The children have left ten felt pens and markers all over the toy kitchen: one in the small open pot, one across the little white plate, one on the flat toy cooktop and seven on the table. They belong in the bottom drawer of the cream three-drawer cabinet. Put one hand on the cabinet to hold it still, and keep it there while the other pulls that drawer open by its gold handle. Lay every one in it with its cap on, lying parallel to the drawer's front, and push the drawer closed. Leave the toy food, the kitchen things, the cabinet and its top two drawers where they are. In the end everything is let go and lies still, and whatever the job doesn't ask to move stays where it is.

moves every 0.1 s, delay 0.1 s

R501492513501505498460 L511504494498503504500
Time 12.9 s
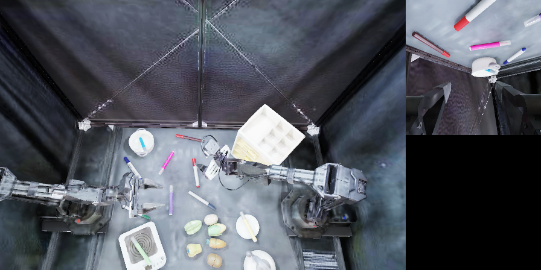C563 R510743346433563539443490418062 L476726301598516508489523597063

R502485526502510496460 L522507488496506509500
R501483526502510497460 L523505489498505508500
R502479529501511497471 L525505492499504508500
R504475531501512496484 L529507492497504510500
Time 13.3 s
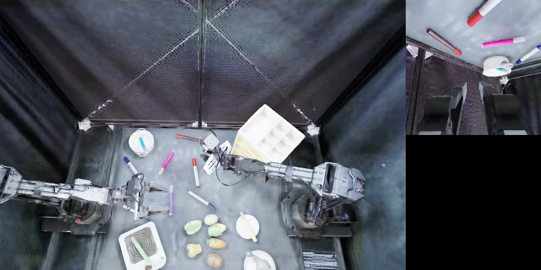C563 R511740352440566546435494424008 L481730298596526502491526596063

R506473533500514495500 L531509491497505511500
R509471532498514494500 L533512498500502512500
R512469529495514493500 L534517503501501514500
R511472523495513494500 L530515504500500512500
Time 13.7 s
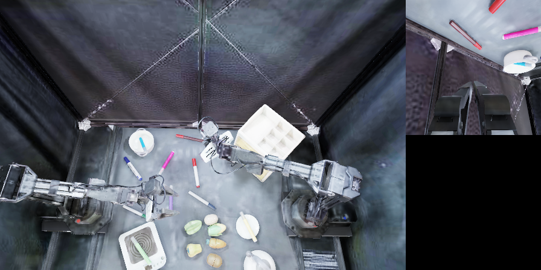C563 R515732363456572554423501436000 L492737295590544497489530595063

R512473516493511494500 L530514510503498511500
R512472511491508493500 L531515514505496511500
R513472509491508494500 L530516516504495511500
R513471504489506495500 L530514520503493509500
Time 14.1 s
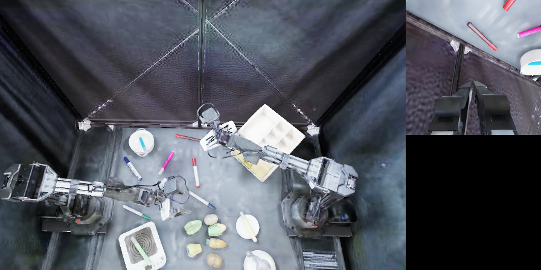C563 R519724368470581551416503445000 L501745299582558502481524595063

R513471498488503495500 L530514524504491508500
R513470495487502495500 L531512527505491507500
R514470493487500495500 L531511529507490505500
R515471491487498495500 L532508530508490503500
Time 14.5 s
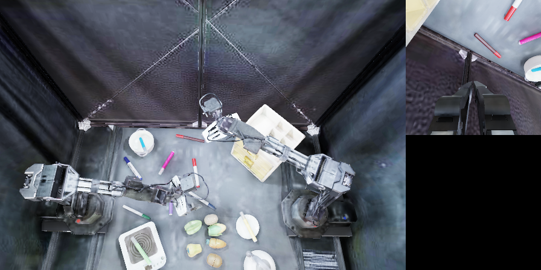C563 R525715366479590538415503447000 L510754307573567513467518593063

R515471489487497496500 L531507531509490502500
R521472491487496496500 L531504533510490500500
R528473495487496496500 L531502535510489498500
R532474498488496496500 L532500535510489497500
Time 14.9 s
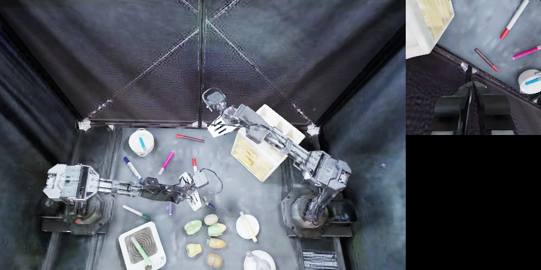C563 R531708363484596523418500443000 L518759316568568526456510589063

R536479504490497496500 L531497534510490495500
R538483507492498496500 L531495532510490494500
R540487509493499496500 L530493531511491493500
R529488506496500498500 L523490523508493494500
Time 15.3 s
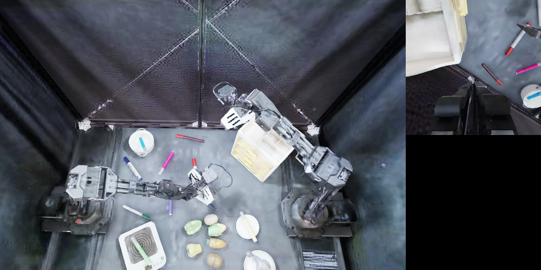C563 R543704365491599510420499440000 L527764327565564541445502584063

R529488507497501499500 L523489522508494493500
R533488507498501499500 L526487524508493491500
R539489510497501498500 L528487527509492489500
R532491508 L521486521508494491500
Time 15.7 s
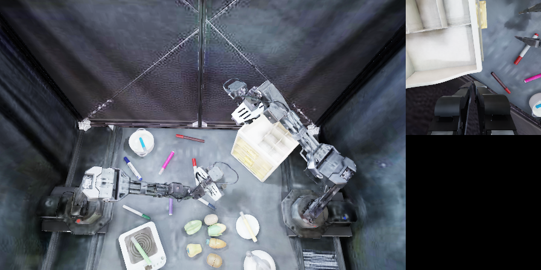C563 R554702368496600505419499441000 L534766334565557551439499579063

R531499505497502498500 L523484520508495490500
R533504504496502498500 L527483521509495488500
R538507504495502498500 L530482522509495486500
R528503504498502499500 L521482517507496489500
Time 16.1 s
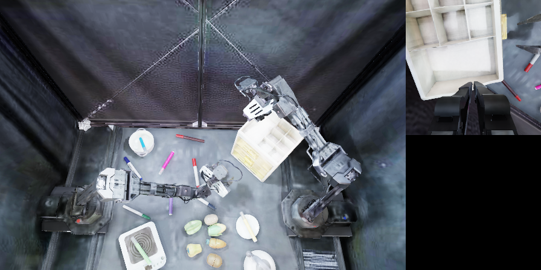C563 R566704371500600500418500442000 L541768340566546559434498575063

R514514501 L523483514506497491500
R502525498 L528486513505498492500
R500531498 L531487514504498492500
R500519498 L521484512503498493500
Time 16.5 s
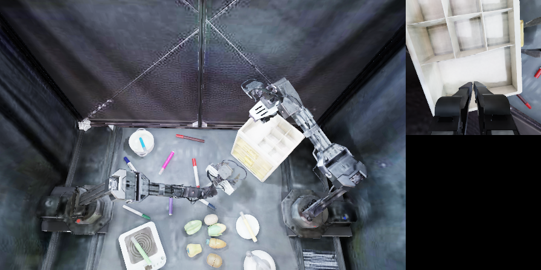C563 R571711373501600498417500444000 L549770344567539563432499573063

R500514497 L517483510502499494500
R500514497 L518483508502499495500
R500514497 L517483508502499496500
R500510498 L512482506502499496500
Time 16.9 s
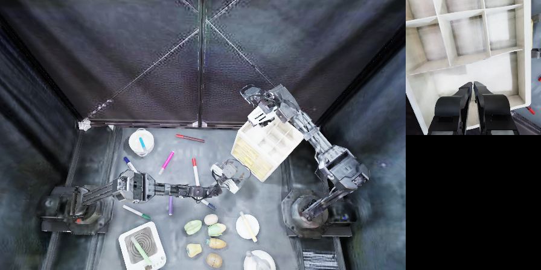C563 R572719372501600498417500444000 L554772346567537564431499573063

R499507498 L508479505502499496500
R499505498 L506478504501499496500
R499504498 L505477505502499496500
L505478504502499496500
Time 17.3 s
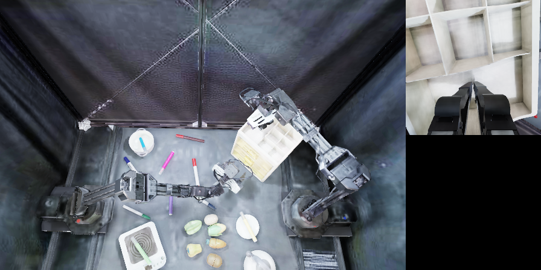C563 R572723372501600498417500444000 L555773346567538564431499572063

R499501499 L505477505502499495500
R499504499 L505480503501500496500
R499503499 L503483502501500497500
R499505499 L503485501
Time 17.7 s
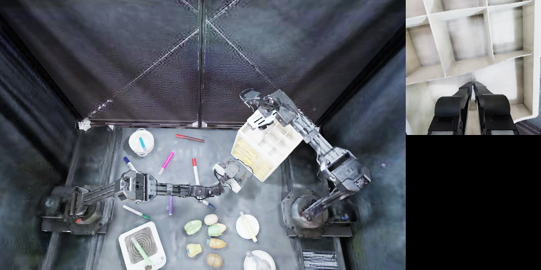C563 R572723372500600499417500444000 L556771347567536565431499572063

R499508498 L502488500
R499507499 L502491500
R499507499 L500496500
R499506499
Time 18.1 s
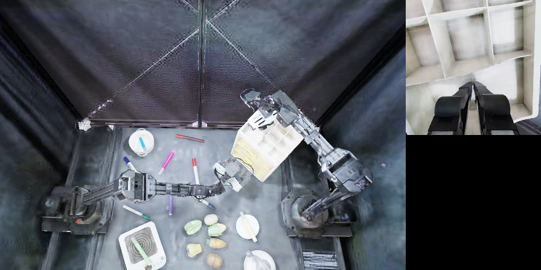C563 R572723372499600501417500444000 L556767347568534565431500572063

R499506499
R499506499
R499506499
R499506499
R499506499
R499505499
R499506499
R499506499
R499506499
R499505499
R499506499
R499506499
R499506499 L505503499
R499506499 L511504499499499500500
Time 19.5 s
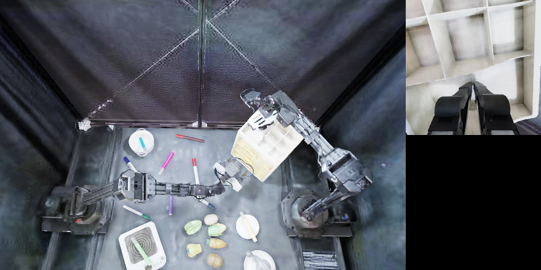C563 R572723372499600501417500444000 L557767347568534565431500572063

R499506499 L512505499
R499505499 L511511498
R499505499 L510512498
R499506499 L511511498
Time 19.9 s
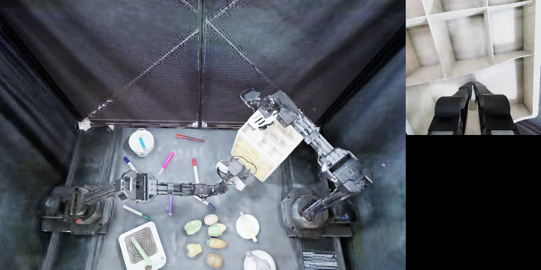C563 R572723372499600501417500444000 L560765348568533566430502571063

R499506499 L511510497
R499506499 L508512497
R499506499 L507511500
R499506499 L508511501
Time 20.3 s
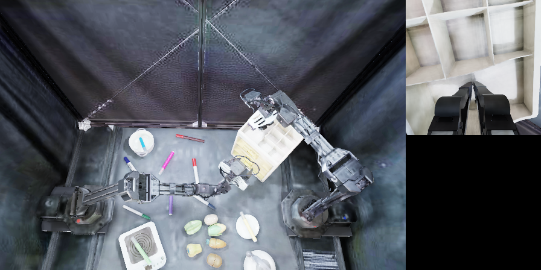C563 R572723372499600501417500444000 L562765348567533566430502571063

R499506499 L506511500
R499505499 L504511501
R499506499 L502511501
R499506499 L502510500
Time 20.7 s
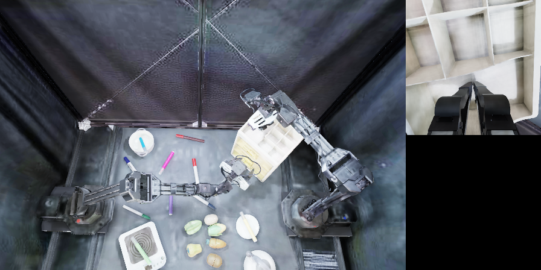C563 R572723372499600501417500444000 L564765348568533566430502571063

R499506499 L502511500
R499506499 L502511499
R499506499 L501509499
R499506499 L500504499
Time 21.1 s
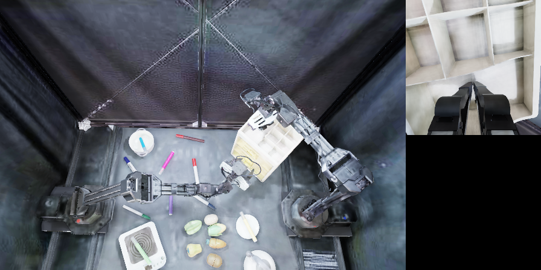C563 R572723372499600501417500444000 L564767348568534565430501572063

R499506499
R499506499
R499506499
R499506499
R499506499
R499506499
R499506499
R499505499
R499506499
R499505499
R499506499
R499506499 L500500501500499500460
R499506499 L500500501500499500460
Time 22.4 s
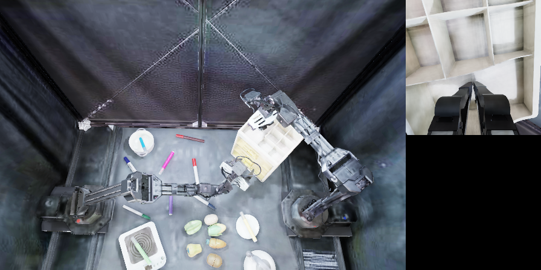C563 R572723372499600501417500444000 L564768348568534565430501572057

R499506499 L501500499500500500460
R499506499 L500500500500500500460
R499506499 L500500500500500500460
R499506499 L492499492
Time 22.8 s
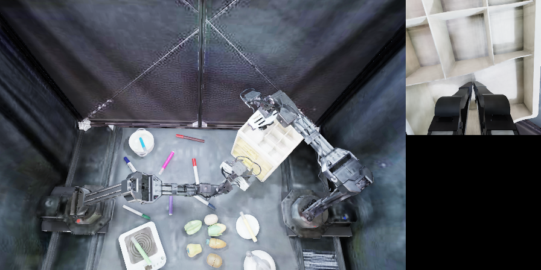C563 R572723372499600501417500444000 L564768348567534565430501572051

R499506499 L483500484
R499506499 L474500475
R499506499 L469501471
R499505499 L476501478
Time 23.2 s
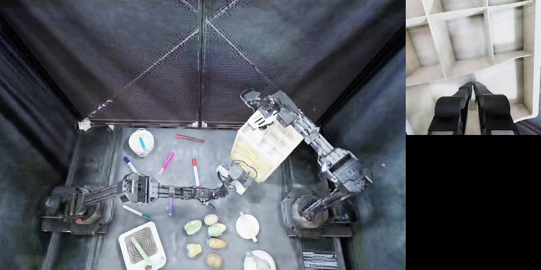C563 R572723372499600501417500444000 L559768343568534566430501572051

R499506499 L474501478
R499506499 L471501474
R499506499 L476501480
R499506499 L475502479
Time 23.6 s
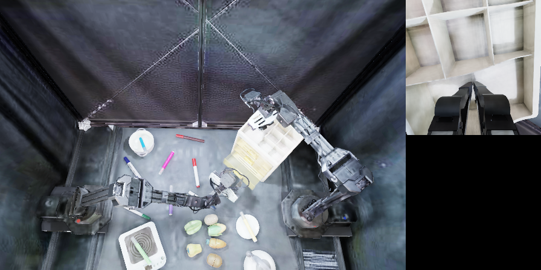C563 R572723372499600501417500444000 L550768335568533566430501572051

R499506499 L472502476
R499506499 L474502477
R499506499 L478502482
R499506499 L485503490
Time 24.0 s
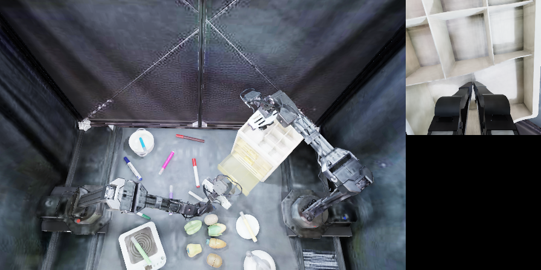C563 R572723372499600501417500444000 L543768328568533566430501572051

R499506499 L490503495
R499506499 L493503497
R499506499 L494502498
R499506499 L494502499500499501514
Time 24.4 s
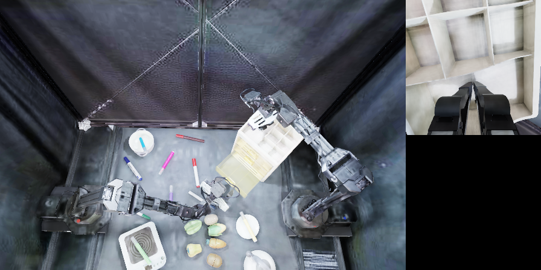C563 R572723372499600501417500444000 L542768327568533566430501572051

R499506499 L494503499500499501512
R499506499 L496502499500500501510
R499505499 L499500498
R499506499 L501498498
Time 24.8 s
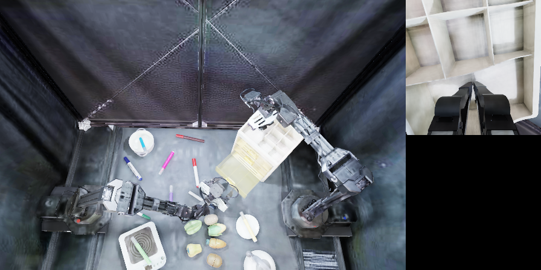C563 R572723372499600501417500444000 L540770327567535566429500571062

R499506499 L501496498
R499506499 L501496498
R499492499 L490492492
R499478498 L479488485500501502500
R499465498 L473488489500503506481
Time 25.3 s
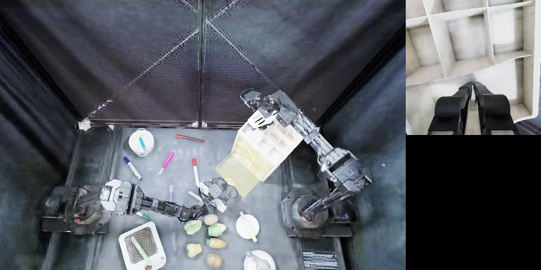C563 R572723372500600499417500444000 L538768325567535566430500571062

R497456500 L472490498500504510481
R497454500500500501500 L471494507501505513488
R497468499 L479497509500503510500
R496475486500501501540 L478498513500503510500
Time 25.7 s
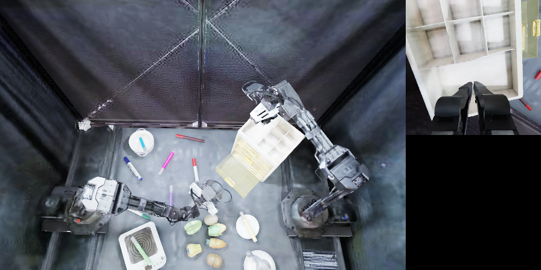C563 R572710371501600498417500444000 L530764322567542561436492576043

R494479473500502501540 L474498515500504512500
R492476465501501502531 L471497515500505513500
R491481459502500502511 L471498515500505513500
R493489456501501501500 L471498514499506513500
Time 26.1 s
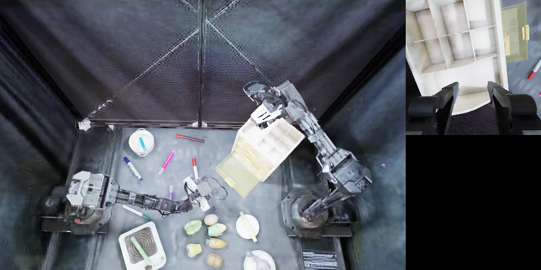C563 R571703364501600498416500446040 L521762325565550557443482580043

R493495455 L471499514499506513500
R495497468 L479501512499503509500
R495498468500501501500 L479501511498504508500
R495499465 L476501510498506510500
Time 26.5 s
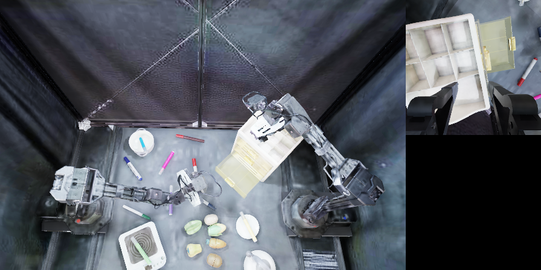C563 R569702351501600498415500447041 L512759328562558552453475584043

R493498458500501501500 L472500513499507512500
R494498468 L479502511498503508500
R495501468500501500500 L479503510498504508500
R495504464 L476504510498506510500
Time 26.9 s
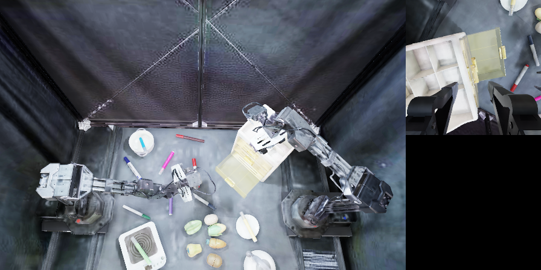C563 R567702338500600498414499450041 L504757330560566546465469588043

R493505458500501500500 L472503512498507511500
R495504469 L479504510497503508500
R496510472 L479505508496504507500
R496517470500502501500 L476506508496506509500
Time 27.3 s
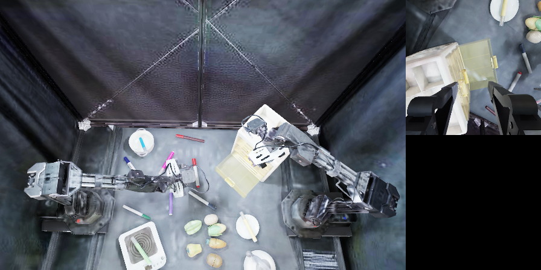C563 R566703327500600498413499450041 L496756333556571542476466591043

R494522464 L473504511496507510500
R495516474 L480506509496503507500
R496520478500500500500 L480507507496504506500
R497526477 L477508508496507508500
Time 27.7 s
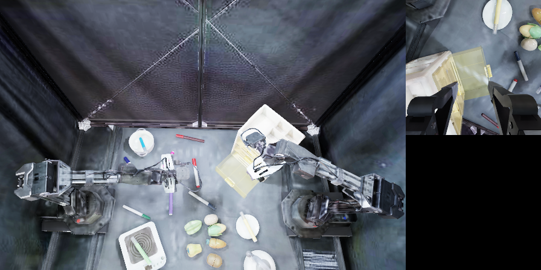C563 R565710318499600499412499452041 L488755336553577536489465593043

R495532473500501500500 L473507511496507509500
R496523480 L480507509495502506500
R497525484500501500500 L480508508495503506500
R498531484 L478509508496507508500
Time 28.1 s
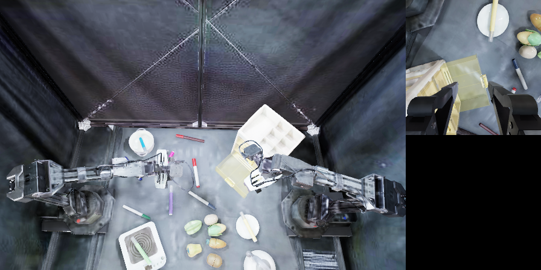C563 R564720310499600498412498453041 L479755338549583528504465594043

R497537481500502500500 L473509511495508509500
R498527485 L480508509495504506500
R498527487 L480509508495504505500
R498533487 L478511507495507507500
